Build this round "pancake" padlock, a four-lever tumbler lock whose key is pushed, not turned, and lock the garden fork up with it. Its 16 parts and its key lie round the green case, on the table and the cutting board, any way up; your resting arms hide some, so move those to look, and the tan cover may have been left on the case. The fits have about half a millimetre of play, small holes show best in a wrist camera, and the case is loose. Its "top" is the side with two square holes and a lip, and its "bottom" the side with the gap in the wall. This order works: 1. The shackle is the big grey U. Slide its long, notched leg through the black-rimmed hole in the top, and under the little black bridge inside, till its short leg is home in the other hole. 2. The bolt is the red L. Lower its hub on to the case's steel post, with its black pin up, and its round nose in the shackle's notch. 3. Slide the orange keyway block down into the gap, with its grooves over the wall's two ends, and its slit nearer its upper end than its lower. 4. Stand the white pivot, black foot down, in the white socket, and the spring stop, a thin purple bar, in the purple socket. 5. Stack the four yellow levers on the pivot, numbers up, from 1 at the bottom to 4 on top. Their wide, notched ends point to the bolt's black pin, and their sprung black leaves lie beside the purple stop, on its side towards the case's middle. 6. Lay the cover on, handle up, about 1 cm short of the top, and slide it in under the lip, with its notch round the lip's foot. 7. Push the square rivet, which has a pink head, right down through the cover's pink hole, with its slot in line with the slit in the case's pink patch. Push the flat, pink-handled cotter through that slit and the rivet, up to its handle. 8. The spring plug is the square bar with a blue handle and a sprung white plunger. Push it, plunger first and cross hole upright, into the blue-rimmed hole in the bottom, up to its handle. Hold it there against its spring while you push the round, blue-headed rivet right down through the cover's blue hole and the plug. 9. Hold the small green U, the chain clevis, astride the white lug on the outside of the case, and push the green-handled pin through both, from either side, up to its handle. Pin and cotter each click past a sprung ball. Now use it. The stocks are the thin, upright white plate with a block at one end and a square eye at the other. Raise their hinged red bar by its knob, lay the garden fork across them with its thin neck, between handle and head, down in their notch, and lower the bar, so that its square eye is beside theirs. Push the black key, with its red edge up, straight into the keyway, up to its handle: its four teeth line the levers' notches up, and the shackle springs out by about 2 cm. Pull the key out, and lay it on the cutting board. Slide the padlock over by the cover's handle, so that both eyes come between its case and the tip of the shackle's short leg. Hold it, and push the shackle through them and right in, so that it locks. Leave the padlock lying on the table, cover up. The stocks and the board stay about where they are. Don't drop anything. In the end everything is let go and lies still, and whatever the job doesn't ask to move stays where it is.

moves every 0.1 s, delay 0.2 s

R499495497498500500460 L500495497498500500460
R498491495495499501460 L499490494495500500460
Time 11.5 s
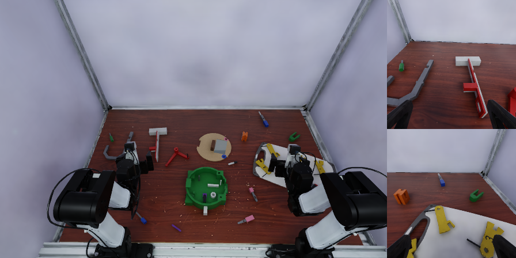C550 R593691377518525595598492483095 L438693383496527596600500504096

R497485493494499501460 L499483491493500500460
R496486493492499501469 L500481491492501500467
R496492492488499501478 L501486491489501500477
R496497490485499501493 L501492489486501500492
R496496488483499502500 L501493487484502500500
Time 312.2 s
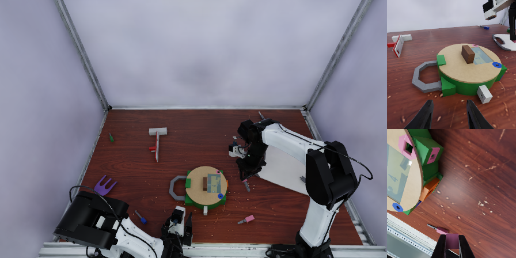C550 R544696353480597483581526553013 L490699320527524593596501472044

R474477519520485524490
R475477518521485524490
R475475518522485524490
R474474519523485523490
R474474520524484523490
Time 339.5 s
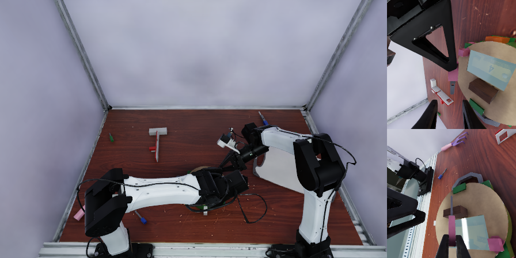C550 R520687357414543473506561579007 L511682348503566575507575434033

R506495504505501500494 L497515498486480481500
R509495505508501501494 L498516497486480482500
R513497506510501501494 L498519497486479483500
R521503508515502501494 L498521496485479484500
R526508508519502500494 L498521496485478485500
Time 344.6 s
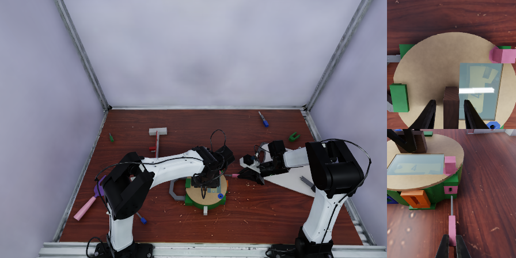C550 R543710363415552511511497599007 L509702349501597525600501494037

L501500502
hold
hold
L500500501500502500463
L500500501500501500463
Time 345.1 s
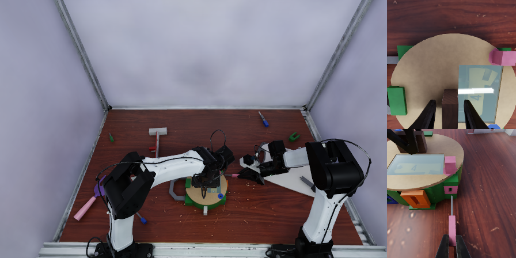C550 R543710363415552511511497599007 L509702350501597526600501494037

L500500501500501500485
L500500500500500500486
L500500500500500500486
L500500500500500500486
hold
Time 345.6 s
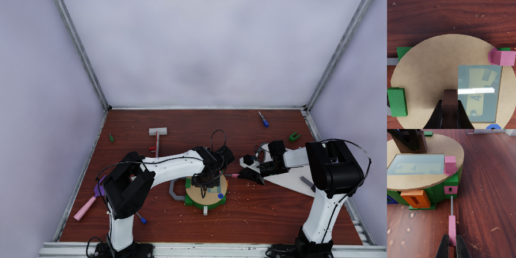C550 R543710363415552511511497599007 L509702350501597526600501493016

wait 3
R499498500499498502494 L500501500
R497496501499497503494
R495495501499497503494
R493496502499498503494
R493497502499499503495
R495497502499499503494
R497497503
R498498503
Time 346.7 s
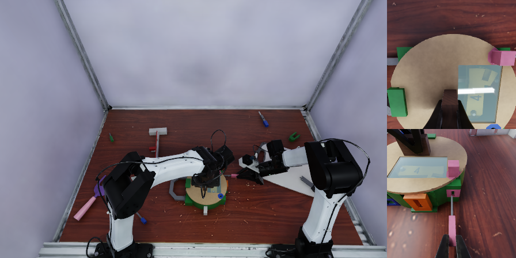C550 R541709363414551509508497600007 L509702350501597526600501493016

R499498503
R499498503
R499498503
R499498503
R500499502
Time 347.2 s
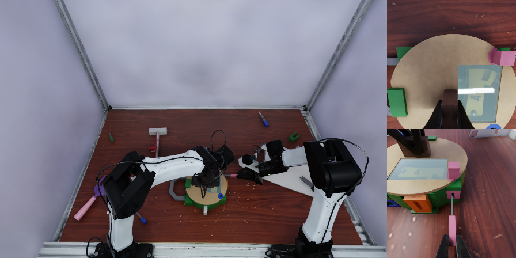C550 R541709363414549508508497600007 L509702350501597526600501493016

hold
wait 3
R499500500
R498501500
R497501500
R496501501500501499494
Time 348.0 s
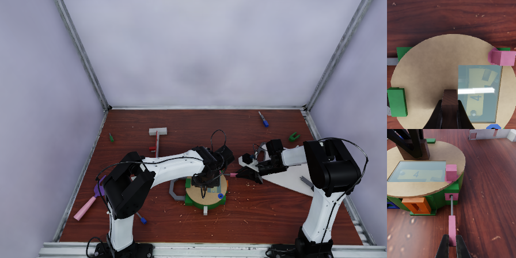C550 R541709364413549508508498600007 L509702350501597526600501493016

R496501501
R496501500
R498502499
R498501500
R498501500
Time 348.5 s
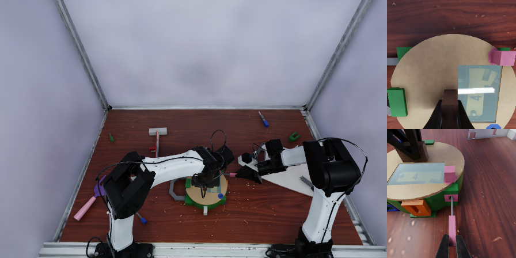C550 R540709364413549508510501600007 L509702350501597526600501493016

R498501500
R498501500
hold
hold
hold
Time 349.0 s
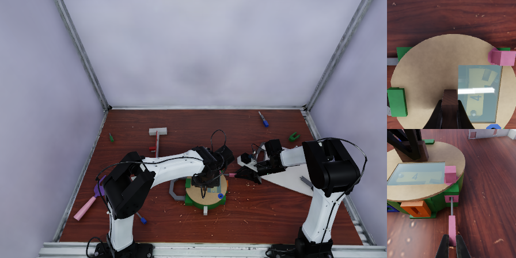C550 R539709364413549508509500600007 L509702350501597526600501493016

R502500500
hold
hold
R498499500
R494499500
R490498500500499500494
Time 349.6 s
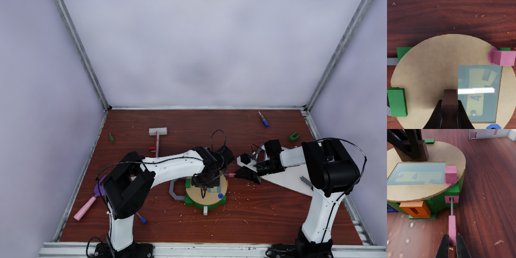C550 R539709364413549508509499600007 L509702350501597526600501493016

R488497500
R487496500
R488496500500499502494
R489497500
R489497499
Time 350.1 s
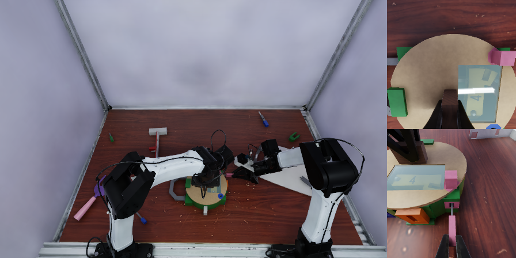C550 R536709364414550508509499600007 L509702350501597526600501493016

R489497499
R490497499
R493497499
R495497499
R497497499
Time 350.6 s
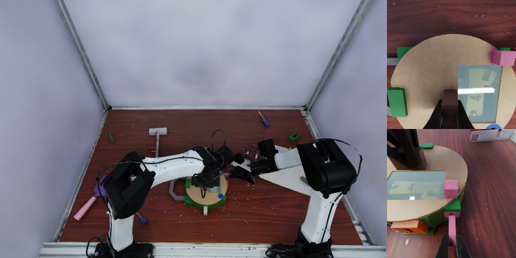C550 R533709364413549508509499600007 L509702350501597526600501493016

R497497499
R497497499
R497497499
R497497499
R498498499
R498498499
R498498499
R498498499
R499498499
R499498499
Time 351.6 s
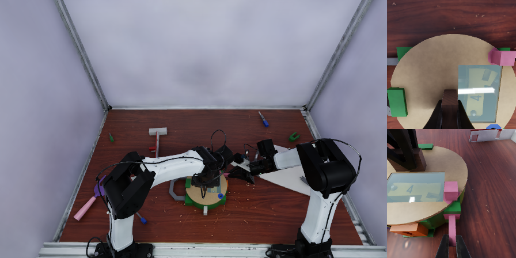C550 R532709364413549508509499600007 L509702350501597526600501493016

R499498499
R499498499
R499498499
R499498499
R499498499
R499498499500499501520 L500501500500500500523
R499498499500499501520 L500501500500500500523
R500499499501499501515 L500501500500500500519
R503503502 L501496500
R504505503 L501496501
R504505503 L501496501
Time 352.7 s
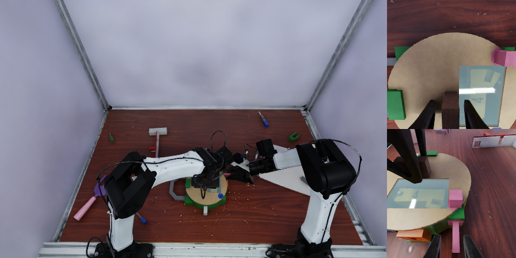C550 R531707363412546506506499600025 L509703350501597525600501493037

R504505503 L501496501
R503505502 L501496500
R509501502 L501496500
R516497502 L501496500
R527490502 L501489498
R534482502 L501483496
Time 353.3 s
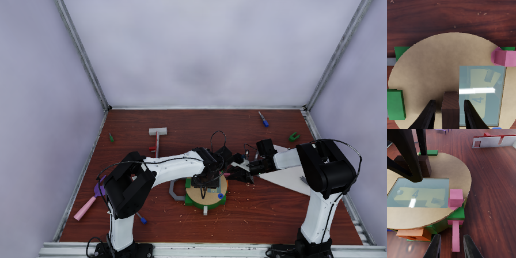C550 R532707363412547507506498600025 L509703350501597525600501493037

R532471515503506496500 L500472492
R527465524504510493500 L498462489500501500500
R521472532503514491500 L489463490500507501500
R521482539501518490500 L482468490500513503500
R519494534497517491500 L480480491499514504500
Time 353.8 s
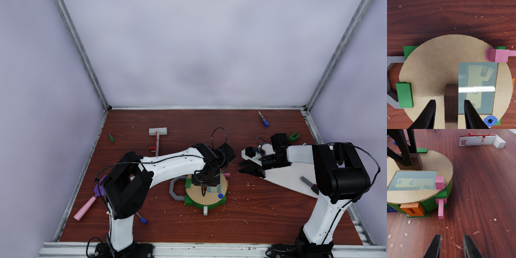C550 R544698370416551518515491598025 L509696349501597525600502492037

R522499536496520492500 L478490491499517506500
R523497542498522492500 L474496492498519507500
R521497540499520494500 L476498492498517506500
R523497543500521495500 L477496493498519506500
R525498546499523496500 L478496493498521506500
